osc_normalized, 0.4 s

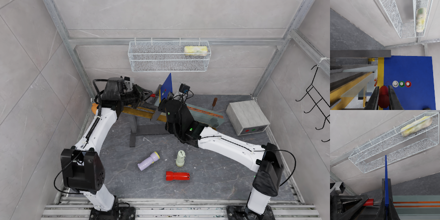R 402 46 373, 99 8 -8, 3 -90 -44, 4. L 459 142 319, 58 -73 -36, 2 -43 90, 16. Camera -114 72 896, 63 0 -77, -1 -100 0

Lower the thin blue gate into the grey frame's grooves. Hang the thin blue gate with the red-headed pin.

[-0.002, 0.020, -0.049, 0.003, 0.003, 0.000, 1.00, 0.000, 0.003, 0.000, 0.000, 0.000, 0.000, 1.00]
